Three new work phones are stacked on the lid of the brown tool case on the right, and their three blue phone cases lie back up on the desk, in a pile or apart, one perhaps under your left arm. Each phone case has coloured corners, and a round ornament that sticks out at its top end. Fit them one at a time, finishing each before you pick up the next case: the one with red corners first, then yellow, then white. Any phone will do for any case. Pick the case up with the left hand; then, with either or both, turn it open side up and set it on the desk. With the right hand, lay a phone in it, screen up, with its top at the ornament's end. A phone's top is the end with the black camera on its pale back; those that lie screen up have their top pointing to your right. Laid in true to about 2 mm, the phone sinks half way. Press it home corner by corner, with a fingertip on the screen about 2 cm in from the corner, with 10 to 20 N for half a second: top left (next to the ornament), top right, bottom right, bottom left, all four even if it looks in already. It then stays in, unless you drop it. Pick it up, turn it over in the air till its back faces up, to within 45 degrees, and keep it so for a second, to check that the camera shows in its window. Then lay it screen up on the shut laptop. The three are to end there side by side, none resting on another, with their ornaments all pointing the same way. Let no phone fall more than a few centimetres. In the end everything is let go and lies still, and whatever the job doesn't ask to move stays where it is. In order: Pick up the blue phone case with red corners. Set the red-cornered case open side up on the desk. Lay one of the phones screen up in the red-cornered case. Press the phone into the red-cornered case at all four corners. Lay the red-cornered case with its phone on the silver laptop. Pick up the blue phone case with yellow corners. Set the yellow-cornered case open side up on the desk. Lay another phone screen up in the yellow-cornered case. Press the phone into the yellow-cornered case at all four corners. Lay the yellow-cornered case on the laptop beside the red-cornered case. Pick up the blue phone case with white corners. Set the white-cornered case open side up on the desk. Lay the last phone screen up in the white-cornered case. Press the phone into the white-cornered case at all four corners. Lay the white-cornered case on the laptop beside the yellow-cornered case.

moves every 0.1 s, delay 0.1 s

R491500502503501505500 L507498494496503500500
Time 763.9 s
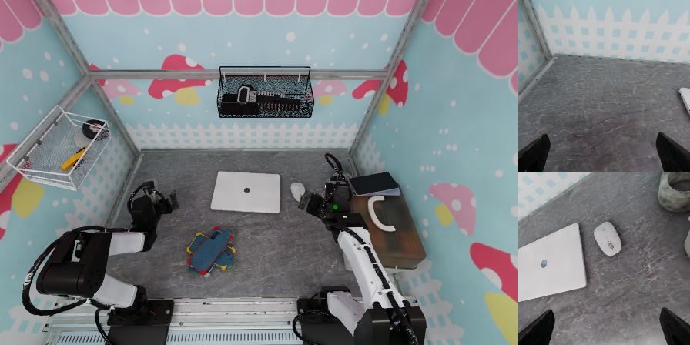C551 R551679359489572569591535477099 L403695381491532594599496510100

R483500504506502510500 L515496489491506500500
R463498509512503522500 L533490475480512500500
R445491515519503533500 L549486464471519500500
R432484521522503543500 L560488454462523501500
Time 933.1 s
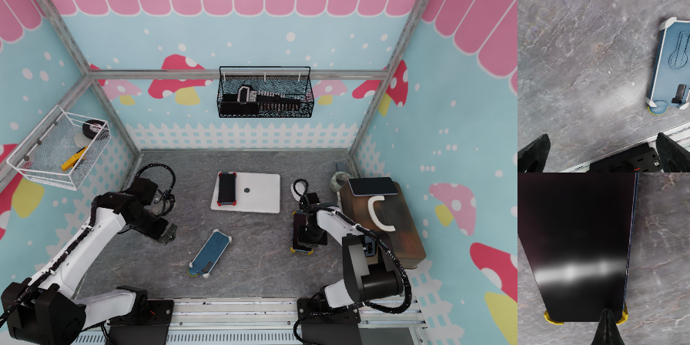C551 R548717334499600499599501487000 L418688333508599514590499457100

R500512496
R500512496
R500516495
R500518495
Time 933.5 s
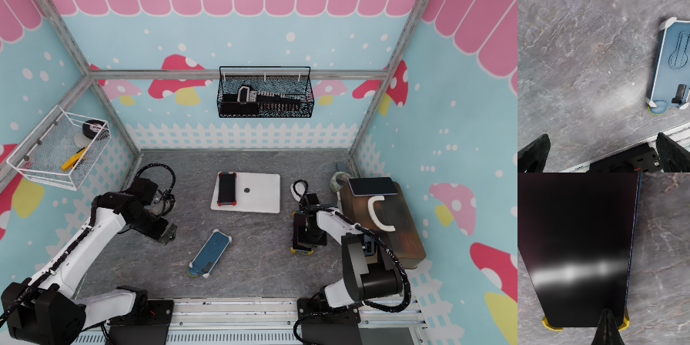C551 R548718334499600499599501487000 L418688333508599514590499457100

R500517495
R500516495
R500517495
R500517495
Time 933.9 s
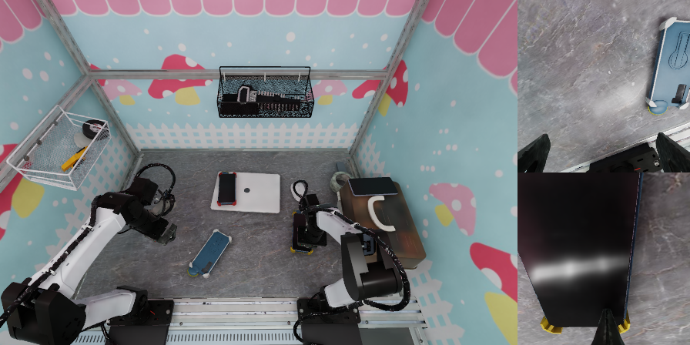C551 R548719334499600499599501487000 L418688333508599514590499457100

R500517495
R500517495
R500517495
R500517495
R500517495
R500517495
R500517495
R500517495
R500517495
R500509495
R500502495
R493492496
R485482496
R476485500
R473490502
R480497499
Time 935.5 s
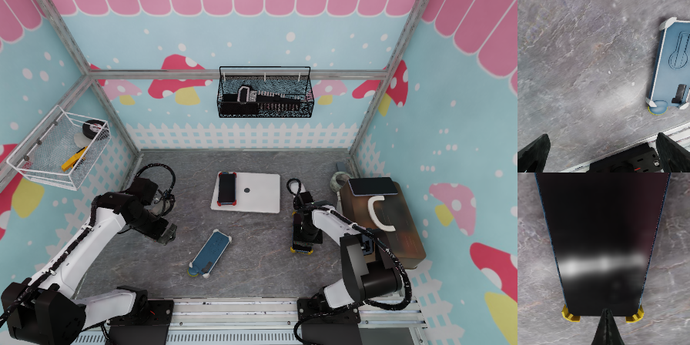C551 R542715335499600500599501489000 L418688333508599514590499457100

R490506497500503499500
R497512498500503499500
R499511499
R500513498
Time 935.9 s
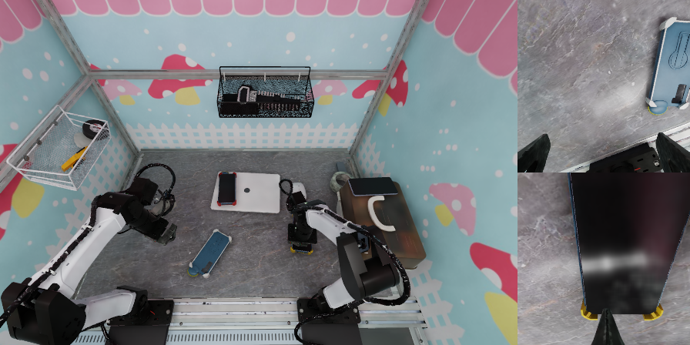C551 R539716335499600499599501487000 L418688333508599514590499457100

R501513496
R501514496
R501512496
R501512496
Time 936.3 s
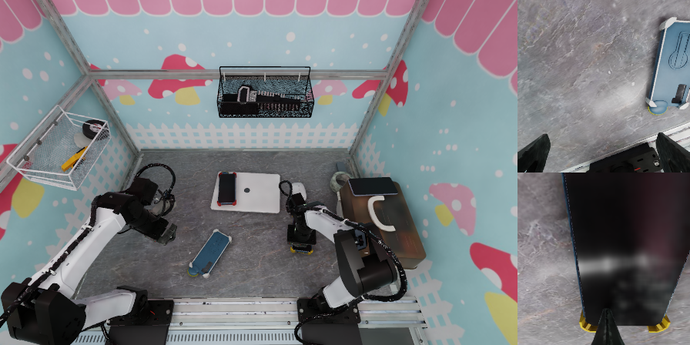C551 R539719335499600499599501487000 L418688333508599514590499457100

R501514496
R501516496
R501517496
R501517496
R501517496
R501517496
R501517496
R501517496
R501517496
R501517496
R501517496
R501517496
R501517496
R501517496
R501511496
R501505496
R501493496504501499540
R502482497507501498540
R505479499520501497540
R509481500530501495540
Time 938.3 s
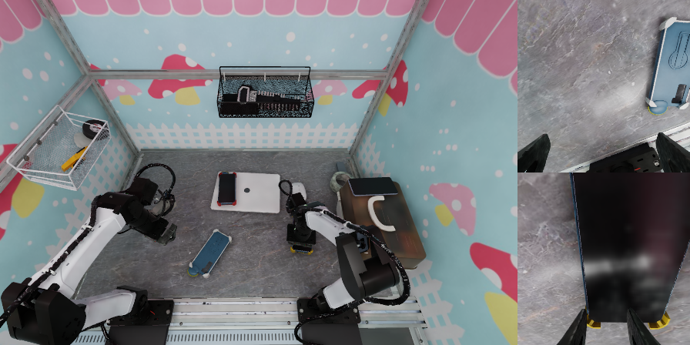C551 R538715336498600506599503487047 L418688333508599514590499457100

R513488502539501493540
R514491509545503492533
R513490518549504492518
R512487523551505493507
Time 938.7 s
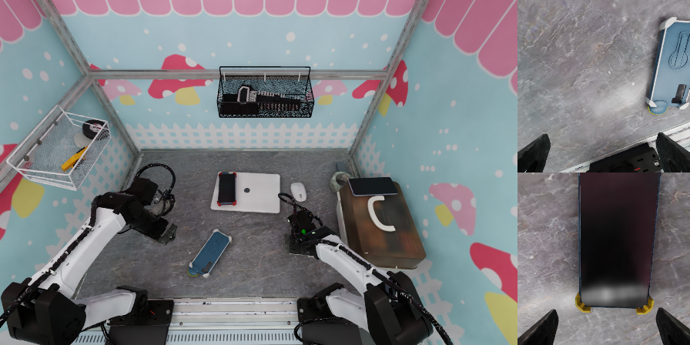C551 R541714331503591541600500492099 L418688333508599514590499457100

R510484524544506495500
R509482523537507497500
R507481521527507500500
R505484516519506501500
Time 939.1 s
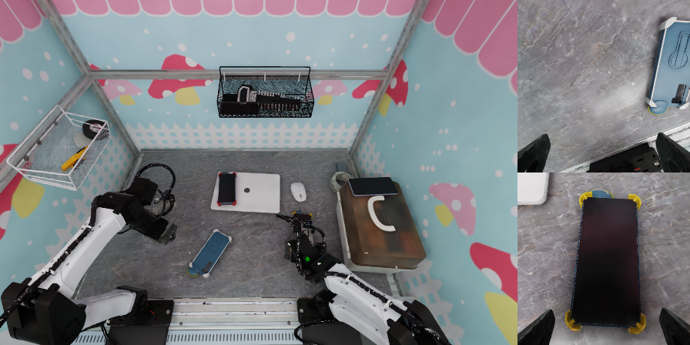C551 R543713334508573568600497492099 L418688333508599514590499457100

R504487512513505501500
R503491508509504501500
R502494506507503501500
R502495505507502501500
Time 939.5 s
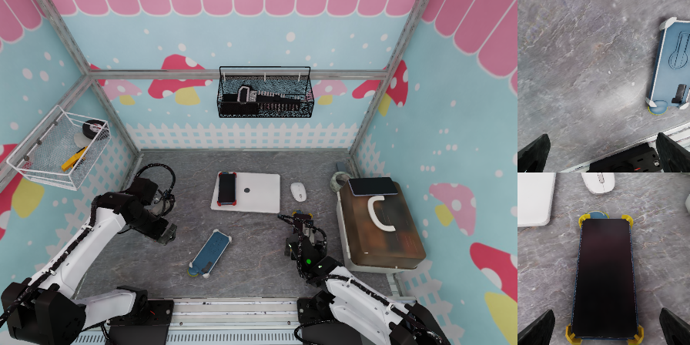C551 R544711337509569572599498489099 L418688333508599514590499457100

R502496504505502501500
R501497502504501500500
R500497502
hold
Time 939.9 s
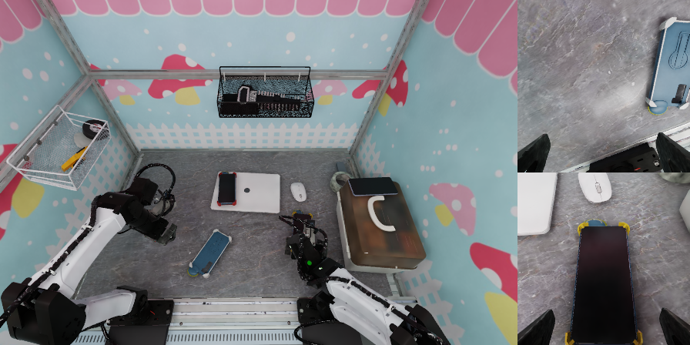C551 R544709338510565575599499488099 L418688333508599514590499457100

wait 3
R500502499
hold
R501503503
R501504508
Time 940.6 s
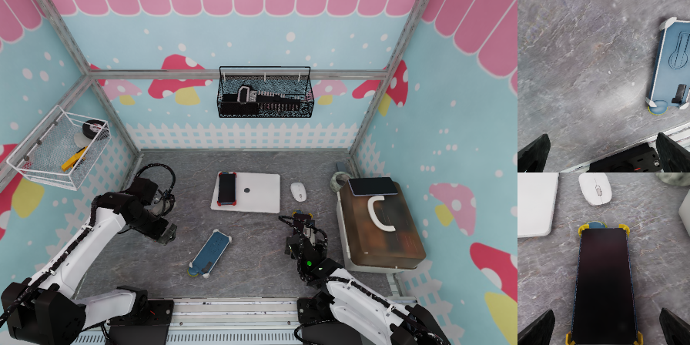C551 R544709338510565576599500488099 L418688333508599514590499457100

R501508518500500501500
R500511526
R496508522501498502500
R491504523504496503500
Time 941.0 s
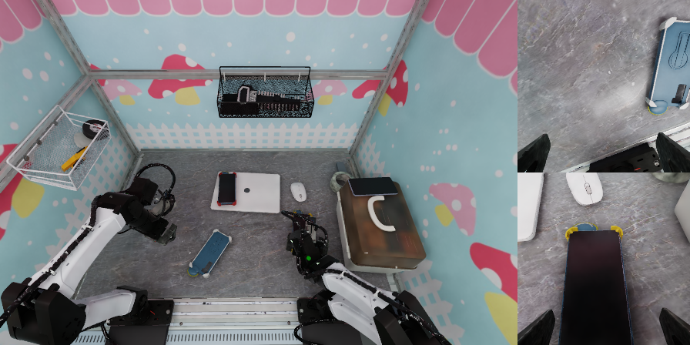C551 R548714342516567572598496483099 L418688333508599514590499457100

R489500524506495505500
R492503523504496504500
R493506518503496503500
R491505514503496503500
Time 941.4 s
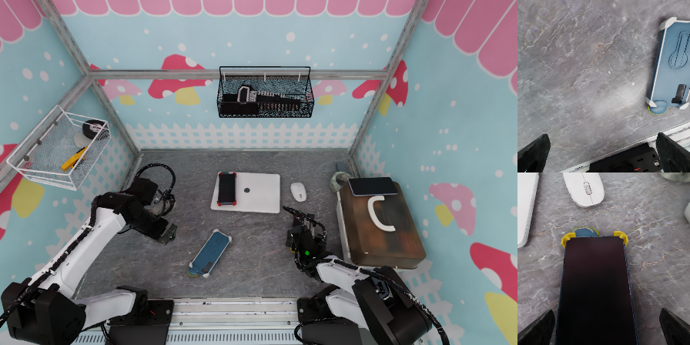C551 R547716347514565574599498483099 L418688333508599514590499457100

R491505510503496503500
R493505507503496503500
R494506505502497503500
R495507504501497502500
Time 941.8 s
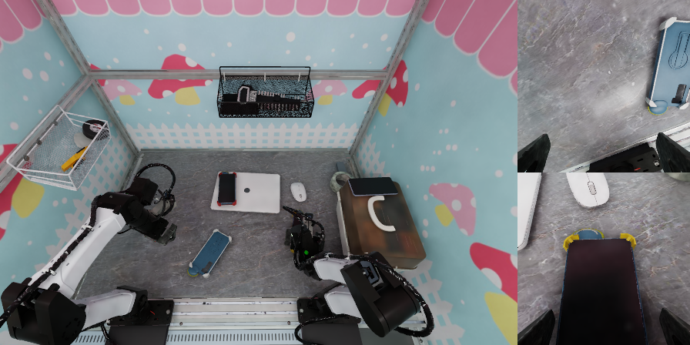C551 R547719349513564576599499485099 L418688333508599514590499457100

R495504504501497502500
R495504504501497502500
R495504503501498502500
R495504502500498502500
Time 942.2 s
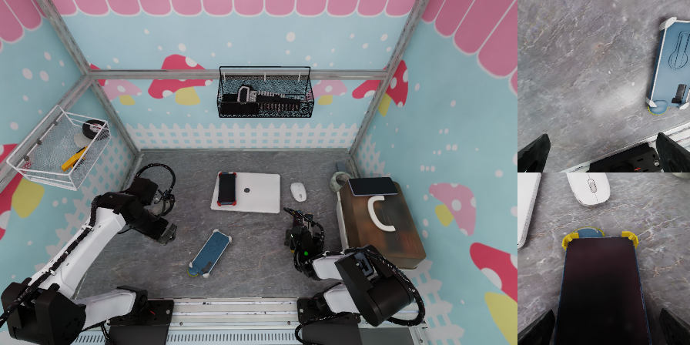C551 R546720350512563576599499485099 L418688333508599514590499457100

R496503502
R496501502
R496502501
R496502500
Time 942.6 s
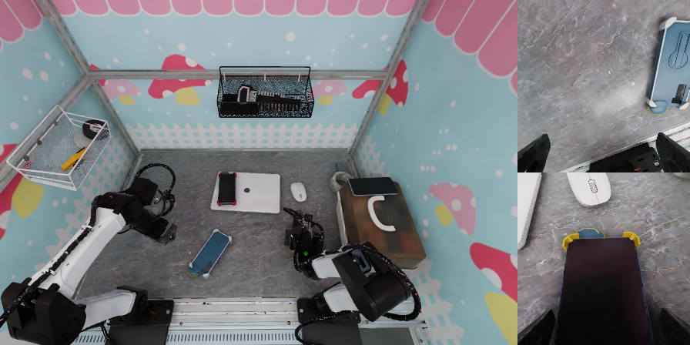C551 R546720350512563577599500485099 L418688333508599514590499457100

R496503500
R497503500
R498502500
hold
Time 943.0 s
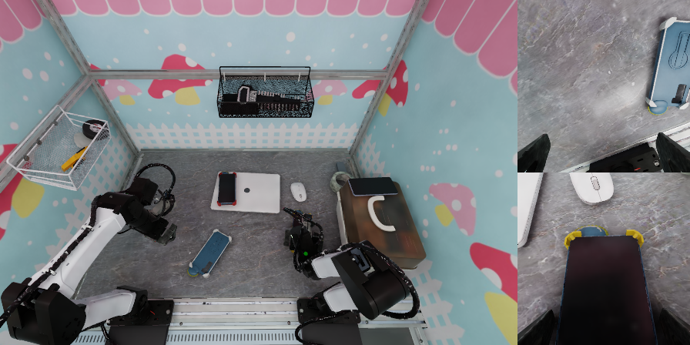C551 R545721350510564576599501486099 L418688333508599514590499457100

hold
hold
hold
hold
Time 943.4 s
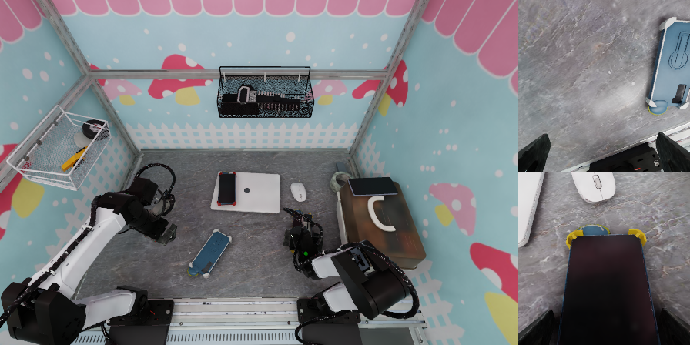C551 R545721350510564576599501487099 L418688333508599514590499457100

R500499500500500499492
R500499500500500500492
R500499500500500500484
R500499500500500500484
R500499500500500500484
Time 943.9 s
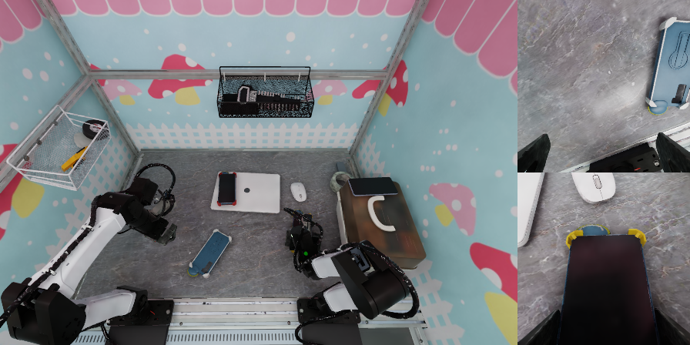C551 R545721350510564576599501487080 L418688333508599514590499457100

R500499500500500500484
R500499500500500500492
R500499500500500500492
R500493501500500500492
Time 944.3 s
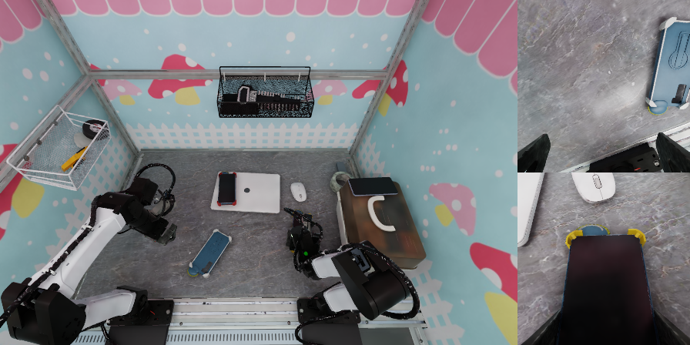C551 R545721350510564576599501487079 L418688333508599514590499457100

R500486501
R498469503504501503490
R495452507508503507490
R489436513517508518490
